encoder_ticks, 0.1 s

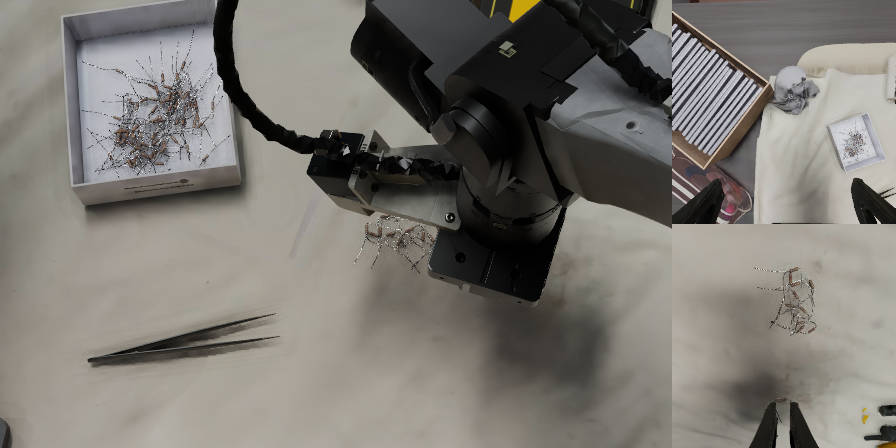R joints 52 100 67 -58 0 -30, 187 -71 54, 0 -1 -100, 99 -13 0, 11. L joints 13 76 99 -83 5 12, 274 358 309, 50 1 -87, 0 -100 -2, 93. Camera -66 -36 797, 32 8 -94, 19 -98 -2
2640,3185,2815,1391,2051,1705,11,2194,2913,3169,1102,2110,2183,93

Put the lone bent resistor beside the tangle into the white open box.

2653,3192,2857,1385,2054,1695,0,2194,2913,3169,1102,2110,2183,93
